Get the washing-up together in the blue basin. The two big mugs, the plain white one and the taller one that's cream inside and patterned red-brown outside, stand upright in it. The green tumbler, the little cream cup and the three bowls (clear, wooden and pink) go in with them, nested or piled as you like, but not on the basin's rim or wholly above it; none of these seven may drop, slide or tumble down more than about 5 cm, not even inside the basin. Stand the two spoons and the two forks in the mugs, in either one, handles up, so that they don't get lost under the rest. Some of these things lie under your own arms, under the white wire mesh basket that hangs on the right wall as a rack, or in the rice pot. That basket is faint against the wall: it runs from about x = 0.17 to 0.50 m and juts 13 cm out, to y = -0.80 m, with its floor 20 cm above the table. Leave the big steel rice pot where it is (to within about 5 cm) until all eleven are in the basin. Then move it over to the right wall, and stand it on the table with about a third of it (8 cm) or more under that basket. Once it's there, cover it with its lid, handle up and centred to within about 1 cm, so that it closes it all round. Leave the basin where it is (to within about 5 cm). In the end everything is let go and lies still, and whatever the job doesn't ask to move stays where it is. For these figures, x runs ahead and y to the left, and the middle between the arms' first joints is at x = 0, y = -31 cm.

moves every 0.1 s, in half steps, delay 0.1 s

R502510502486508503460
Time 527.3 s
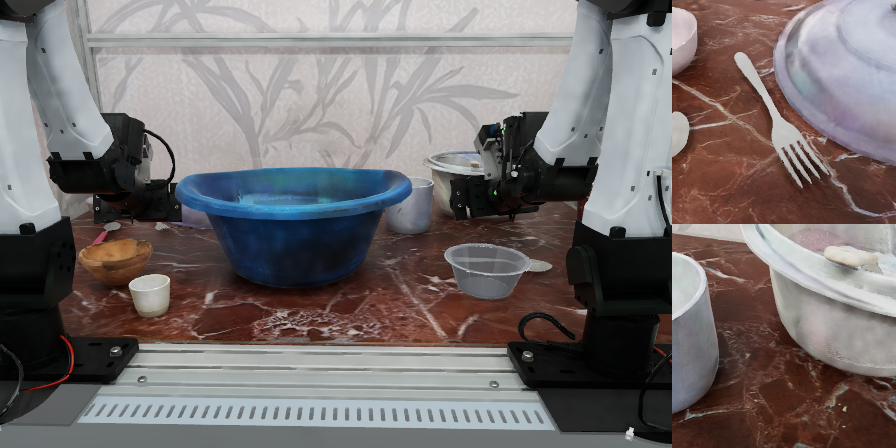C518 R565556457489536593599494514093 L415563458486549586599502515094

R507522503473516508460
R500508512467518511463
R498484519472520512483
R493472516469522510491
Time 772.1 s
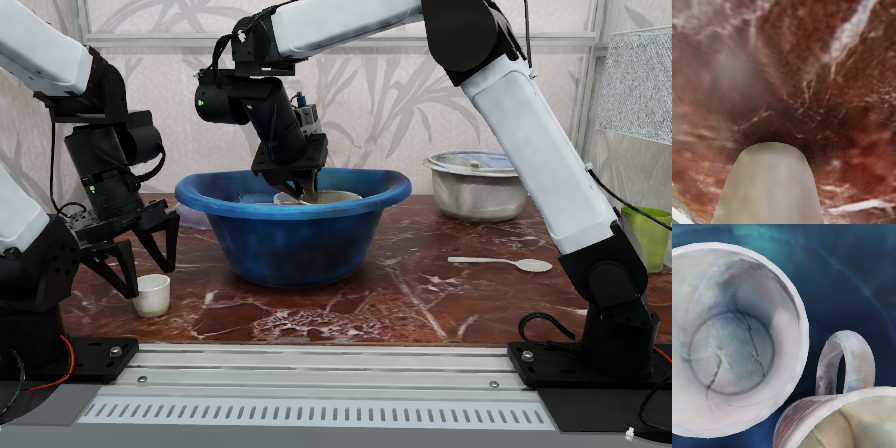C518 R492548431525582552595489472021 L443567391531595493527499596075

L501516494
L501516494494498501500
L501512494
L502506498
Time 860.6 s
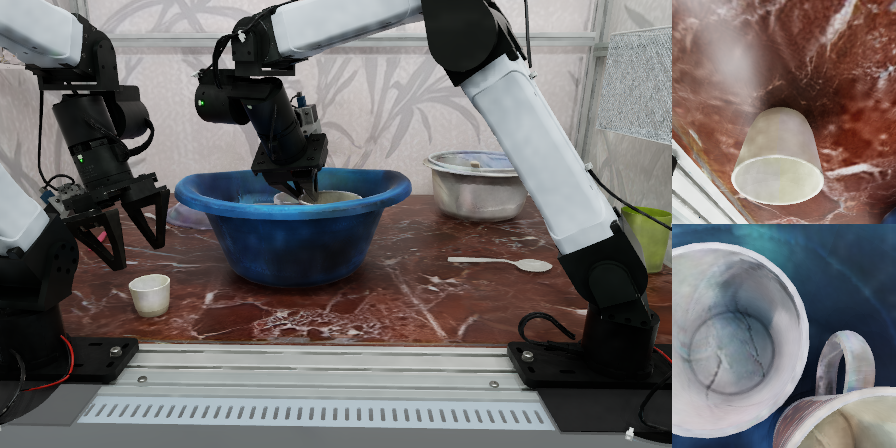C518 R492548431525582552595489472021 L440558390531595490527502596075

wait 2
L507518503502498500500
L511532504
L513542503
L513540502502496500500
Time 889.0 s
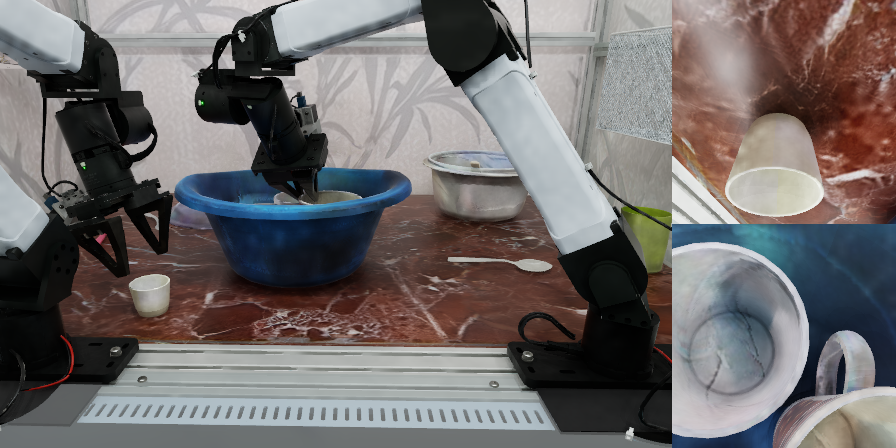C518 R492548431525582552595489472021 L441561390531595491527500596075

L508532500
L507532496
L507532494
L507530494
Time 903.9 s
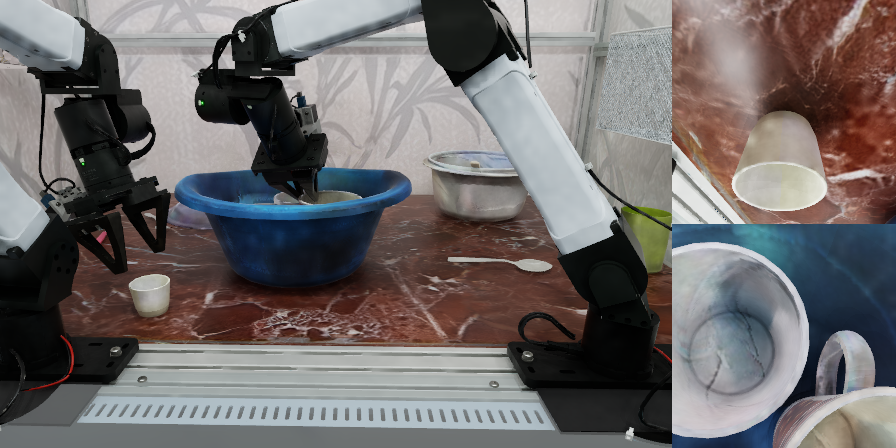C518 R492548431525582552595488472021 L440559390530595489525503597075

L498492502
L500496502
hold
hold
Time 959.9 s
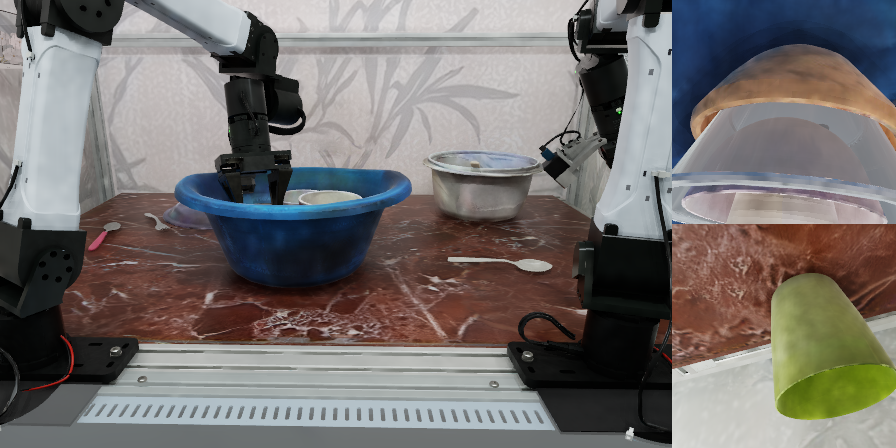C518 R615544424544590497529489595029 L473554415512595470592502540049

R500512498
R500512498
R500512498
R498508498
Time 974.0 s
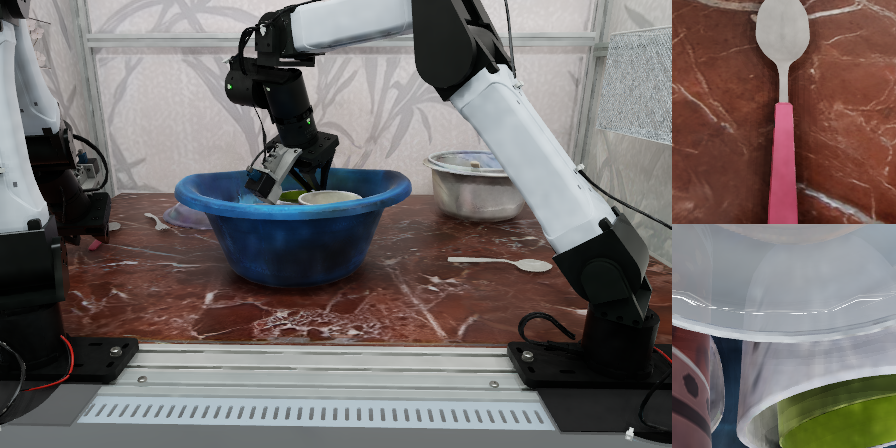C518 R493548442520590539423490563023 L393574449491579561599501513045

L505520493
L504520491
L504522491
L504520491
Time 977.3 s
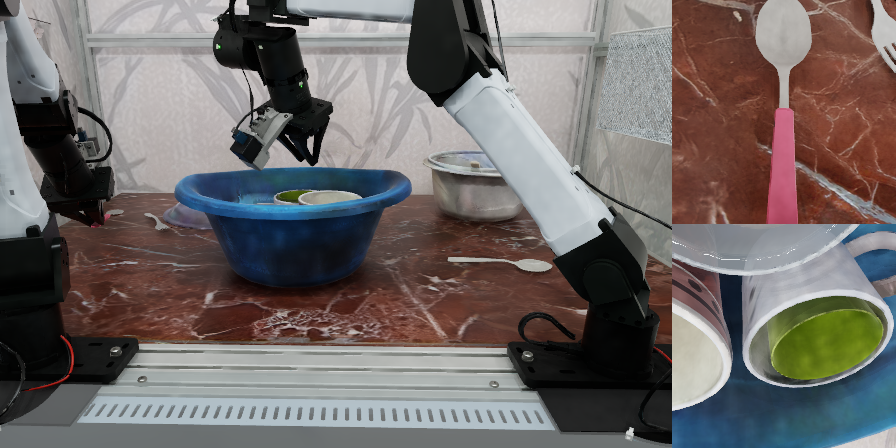C518 R491536437519590539428486568023 L400561444497584554598492518012

R551458467494520509500 L539440472487484484490
R556450476497522515500 L540434476489484486490
R569460478497524513500 L542426475493484485490
R581470477494526509500 L551412478493484483490
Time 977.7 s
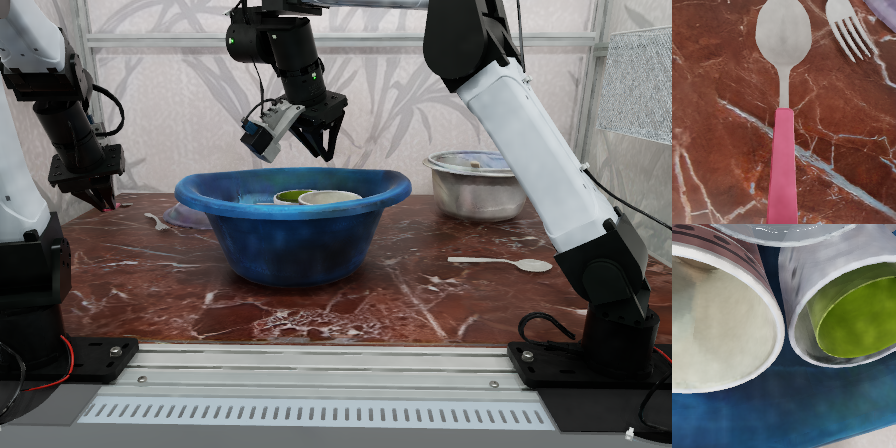C518 R499532434521591534436486576023 L409554439502590545596486524012

R560474484496522511500 L540420484497486486490
R559480488497522513500 L542424483495484487490
R563488487494524511500 L548428476493484483490
R575492487494526511500 L556418476490484482490
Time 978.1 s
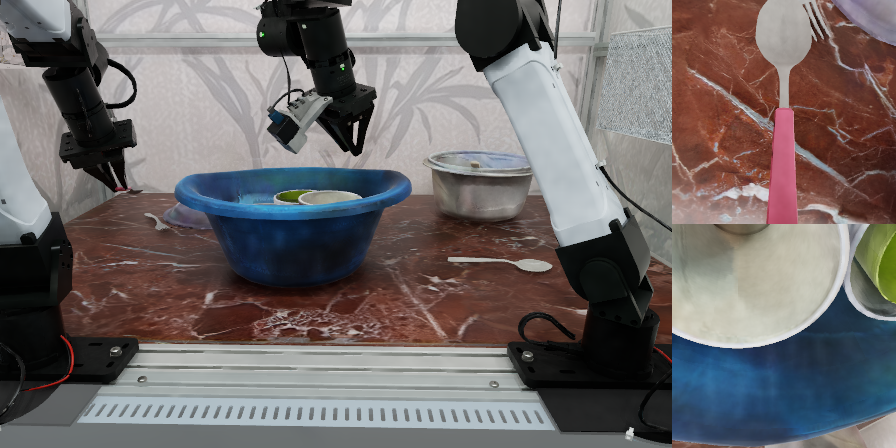C518 R510531433524593529446488584023 L417546436507592539594480528012

R558488492498522513500 L543426483495484485490
R557490490498522513500 L545426481493484485490
R557494490497524515500 L552432475491484484490
R569500490495526513500 L564424473488484482490
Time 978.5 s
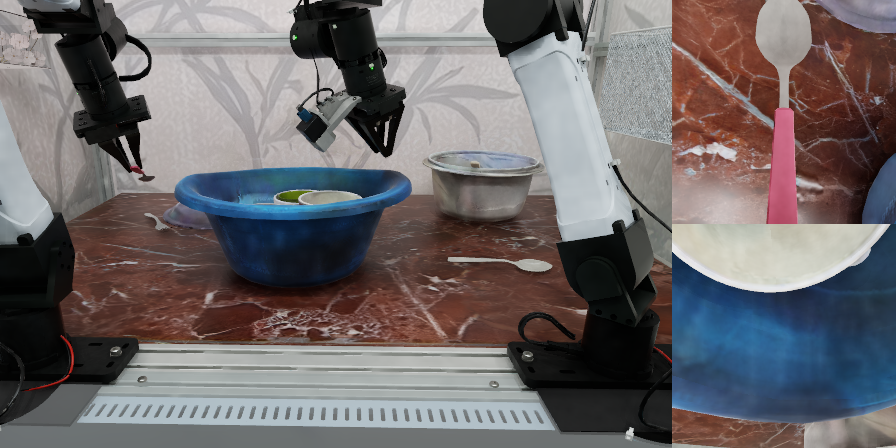C518 R521532433526594523457490590023 L425536433512593534591476533012

R556498493498522513500 L549438480491486484490
R553498491498520513500 L548444476486484482490
R555500491500522512500 L553444471482484481490
R567504488498524513500 L565434468482486481490
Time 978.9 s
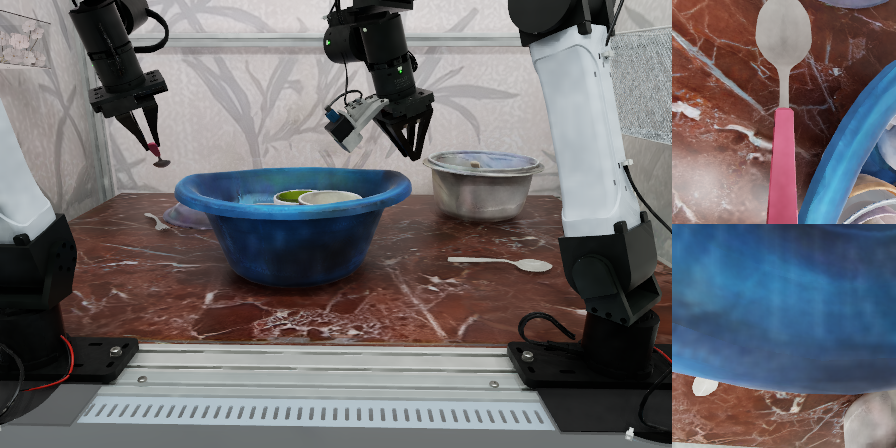C518 R532533433527595517469492595023 L433528430517594528588473539012

R556500493500522512500 L556442474488488482490
R554502493502522512500 L555448470486486482490
R552506494502522512500 L559450470484486481490
R561514490500524512500 L570442472483486479490
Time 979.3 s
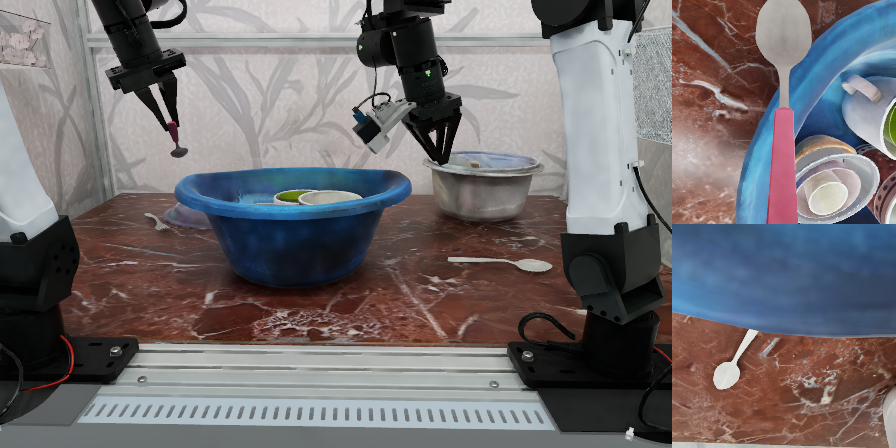C518 R543535433528595512482493598023 L443521427523595521585469544012

R550508494502520512500 L558450476486488480490
R544510493502518510500 L560456474484486481490
R540512494504518509500 L567458470482486479490
R545520491502520510500 L578456470481486477490
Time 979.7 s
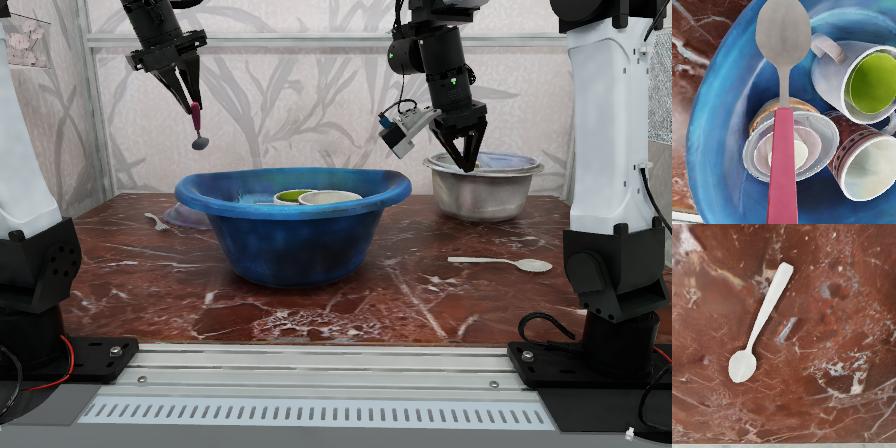C518 R552538432528596507494495600023 L454515423530594514581467549012

R537512492504516509500 L564460475486490480490
R531512494504516509500 L562464473484488481490
R525516495506516509500 L570464472480488480490
R531522492504518507500 L582462469477488478490
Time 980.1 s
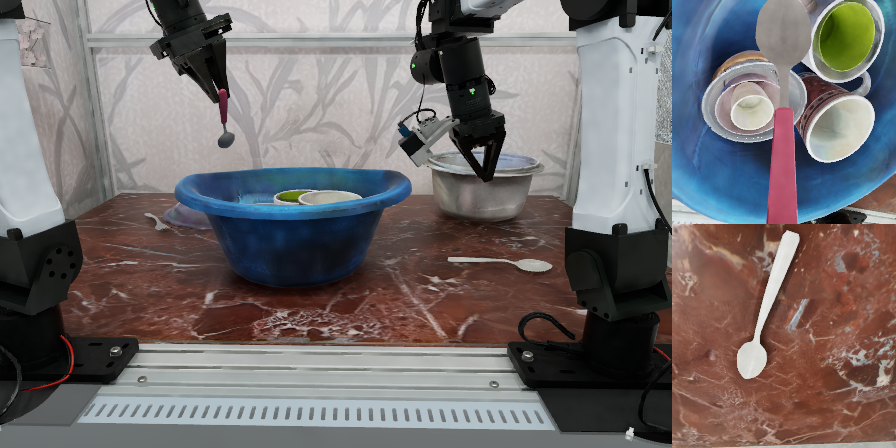C518 R559541432528596503503495600023 L464511420538592507577465553012

R525516493504516507500 L568468472480490482490
R519516494504516507500 L565470470478490484490
R515520493504514507500 L569472468476490482490
R516528491503516505500 L582470463474490483490
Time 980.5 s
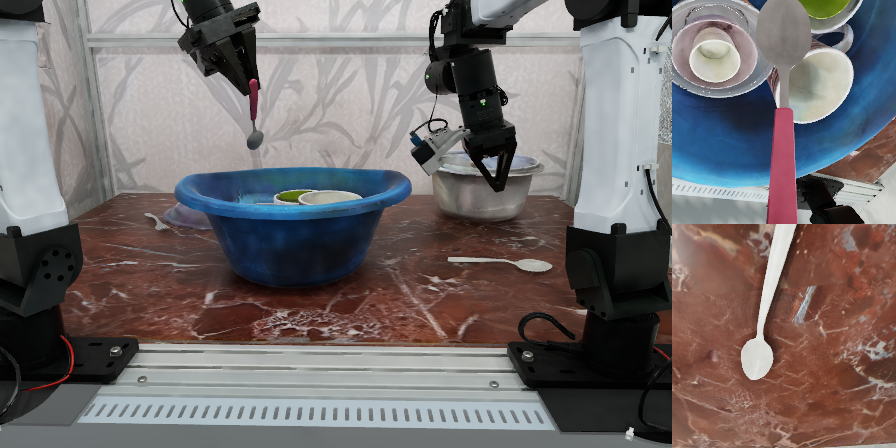C518 R564545432528596500512496599023 L476508416544590498574466558012

R513522491503514505500 L567474468478492484490
R507520494503514505500 L570478472477492486490
R505522495503514505500 L574484475475494487490
R507532493501514504500 L587488474473496487490
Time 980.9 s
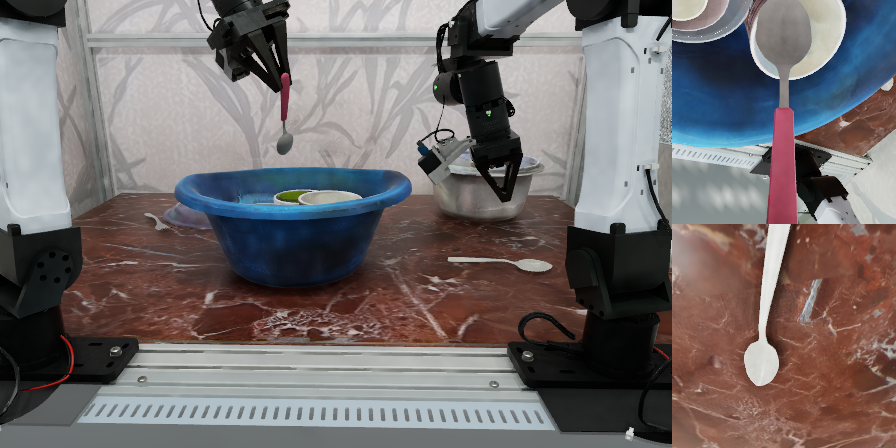C518 R567549431528596498519496598023 L487507411548587488571469563012

R504528491499512504500 L567488478477496488490
R501530494499512504500 L561502490482496491490
R501536494499512504500 L561514500484498493490
R500538492497512505500 L560516506489500494490
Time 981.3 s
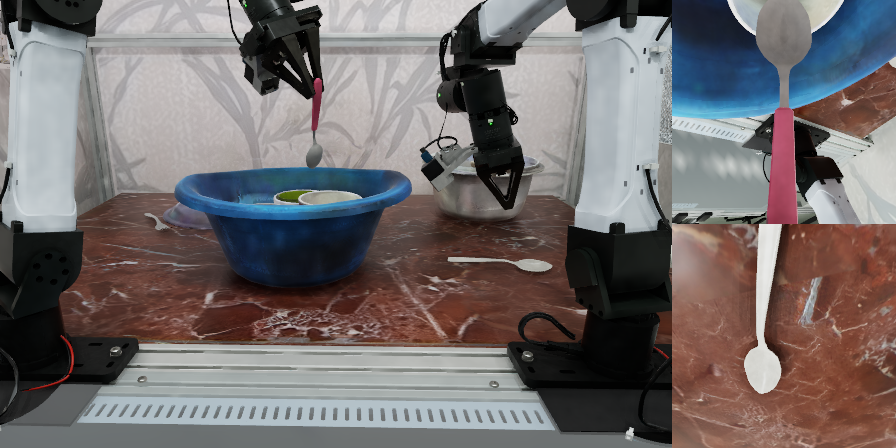C518 R568552431529596497524496597023 L497510409549584478572476565012

R498540490496512503500 L549532512489500498490
R494540493496512503500 L532540518492500502490
R492540491496512503500 L518544519495498503490
R492540489496512503500 L512554518493498504490
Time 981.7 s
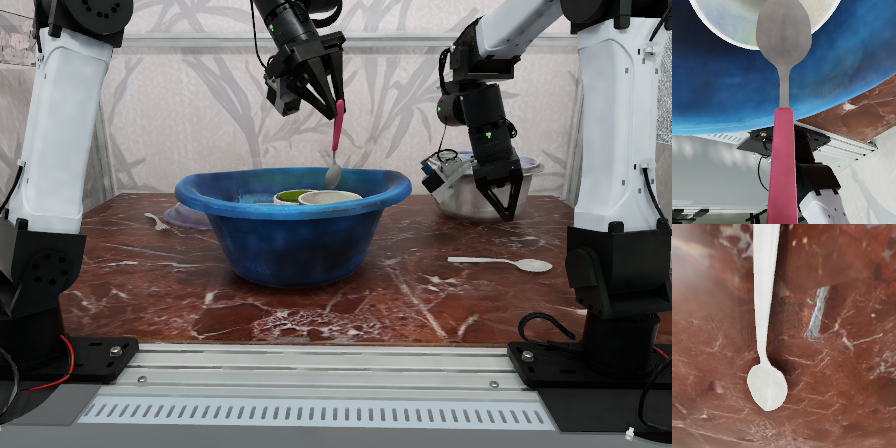C518 R569557431529595493529498596023 L503518411546584473573481565012

R492534489498510502500 L508568521491498506490
R492528491499510504500 L505574525493498506490
R492524491499508504500 L504572530495498505490
R490520492499506504500 L505550524
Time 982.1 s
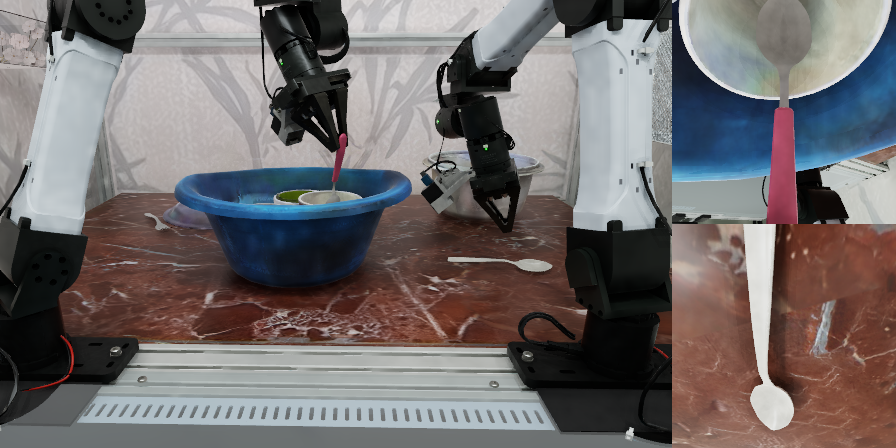C518 R569561431529595492534498594023 L503530413541585468574490567012

R492518489497504505500 L504538522500498500490
R491518487 L504532518500500500490
R491516487 L499534516
R491516487 L499534516
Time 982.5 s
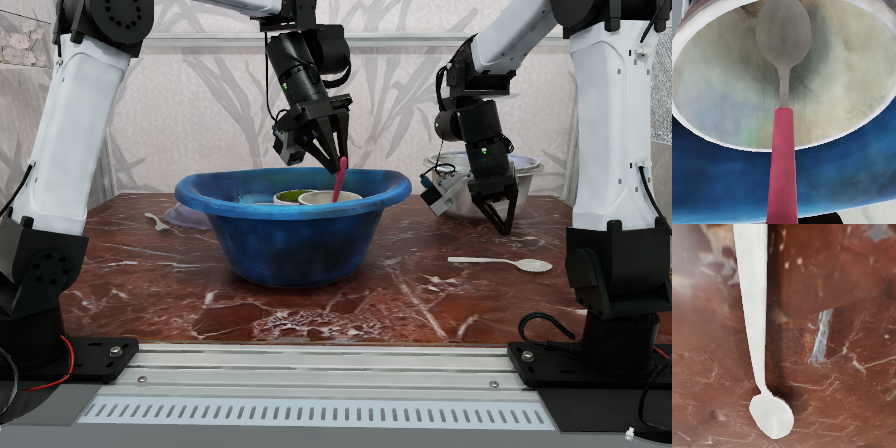C518 R568562430529595491535498594023 L503537415540585467574491567012

R491514487 L498528513498498502490
R491514487 L500520512
R491514487496502503500 L500518510
R491514487 L498518509
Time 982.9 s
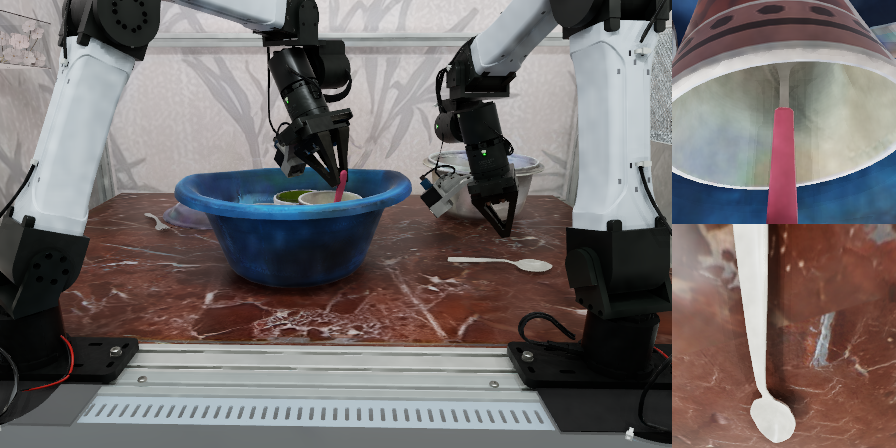C518 R568563430529595491536498593023 L503541416540585466574492567012

R491514487 L496518511
R491512487 L496516511
R493512487 L498512511
R493512487 L498508509
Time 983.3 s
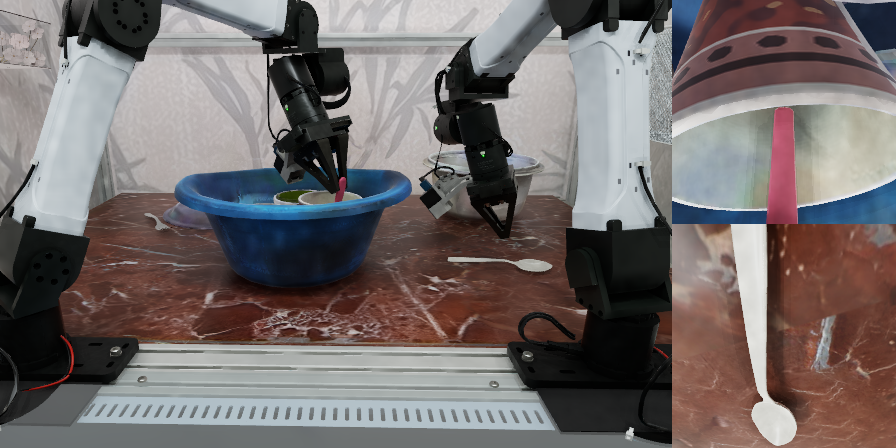C518 R568563430529595491536498593023 L503543417540585466574492567012

R494508491 L499504506
R495504497 L497502505
R496500499 L497502505
L497502505
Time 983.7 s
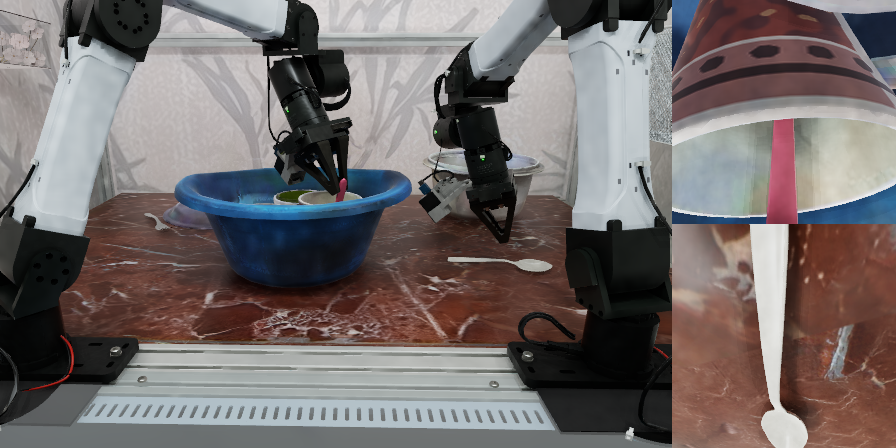C518 R567564429528595490536499593023 L503543417540585466574492567012

L496502503
hold
hold
hold
R496502501500500500520 L500500500498500502520
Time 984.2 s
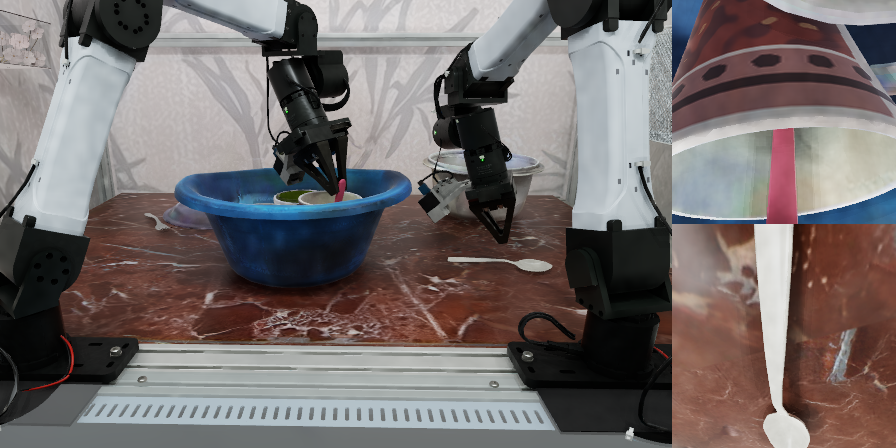C518 R567565429528596490536500593023 L503544418540585466573492568012

R492506502500500500520 L500500500498500502520
R486510503500500500510 L500500500498500502516
R485512505 L500494500
R485516505 L500492500
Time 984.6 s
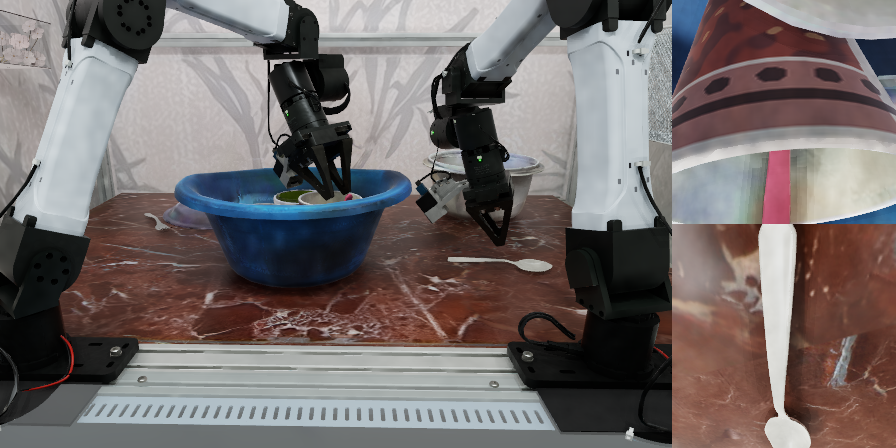C518 R566565429528596490536499593043 L503545417539585465573494568030

R487516505500504500500 L502492502
R485514507 L502494502
R485514507
R485514507
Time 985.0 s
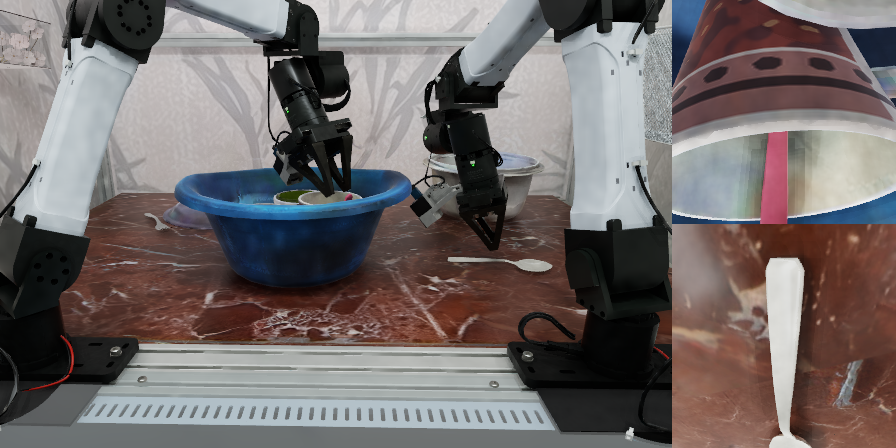C518 R563567429528596490537499593043 L503543418539585466573493568030

R484512509
R484510511
R482508512
R481508516
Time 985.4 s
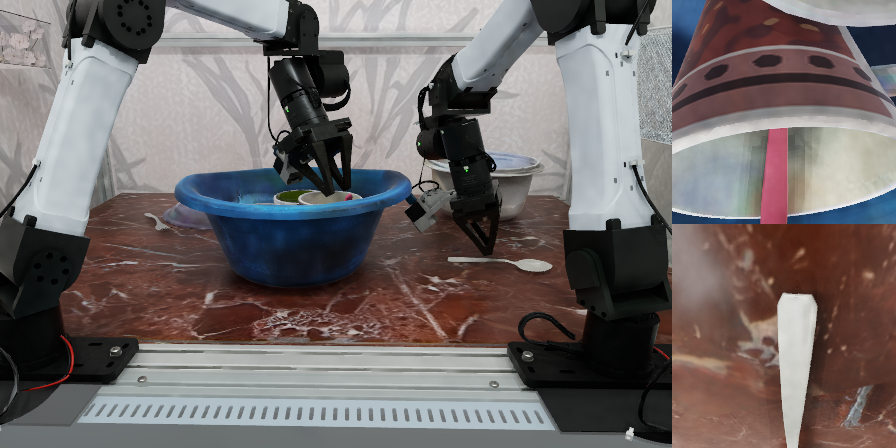C518 R561569429528595488537500593043 L503543418539585466573493568030

R479506518
R482504520
R484506520
R484508520502500502500
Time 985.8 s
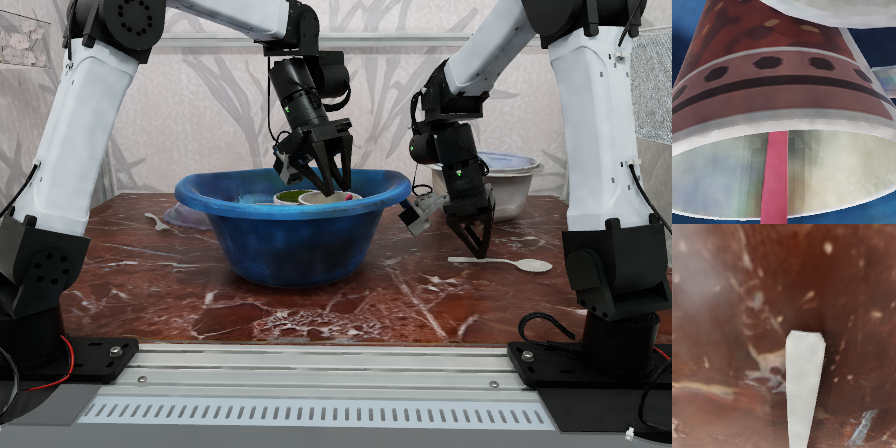C518 R559570429528595488537500593043 L503544418539585466573494568030

R484512520
R484512520
R483512518
R486512519504498501500
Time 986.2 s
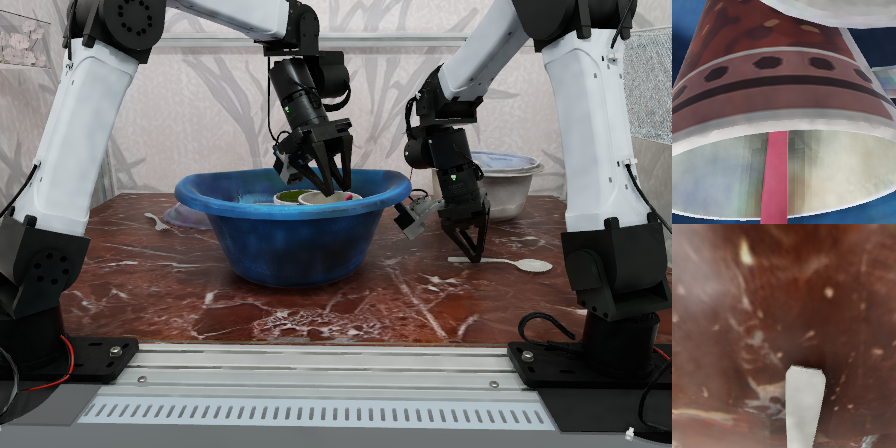C518 R558573430528595488537501593043 L503544418539585466573494568030

R484512520
R487510519
R491510516
R493510516
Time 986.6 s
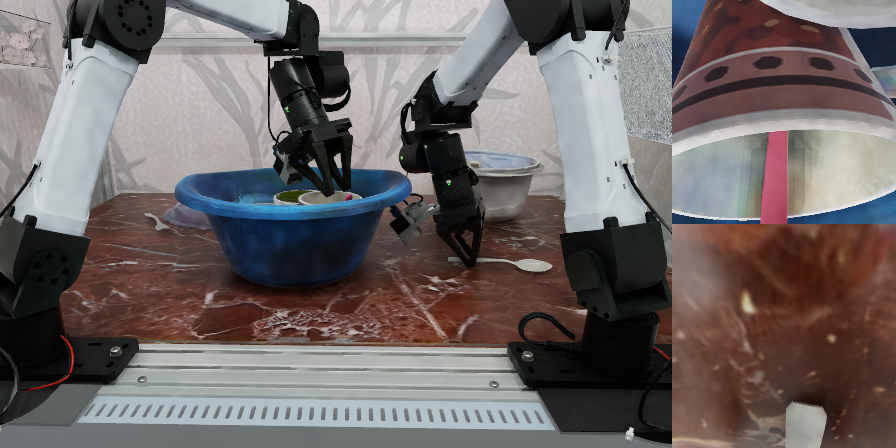C518 R556575431528595489536500593043 L503544418539585466573494568030

R495510513
R496512511
R496512509
R498516509
